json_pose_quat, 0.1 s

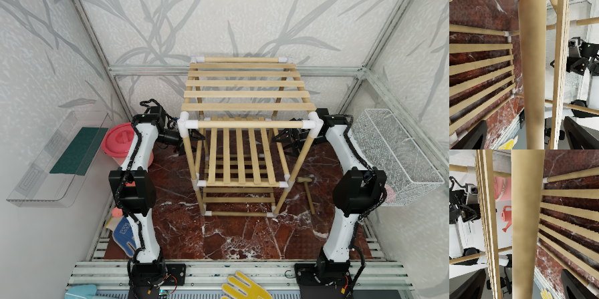R 418 -158 256, 10 89 -45, 2 -46 -89, 81. L 423 165 259, 11 -88 -47, 0 -47 88, 79. Camera -120 64 893, 63 -1 -78, 0 -100 1
{"right": {"position": [0.418, -0.158, 0.256], "rotation": [0.520, -0.852, 0.015, -0.048], "gripper": 0.081}, "left": {"position": [0.423, 0.165, 0.259], "rotation": [0.514, 0.856, 0.027, 0.048], "gripper": 0.079}}

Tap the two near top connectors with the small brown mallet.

{"right": {"position": [0.416, -0.188, 0.269], "rotation": [0.527, -0.847, 0.030, -0.067], "gripper": 0.080}, "left": {"position": [0.415, 0.210, 0.293], "rotation": [0.505, 0.855, 0.052, 0.104], "gripper": 0.080}}
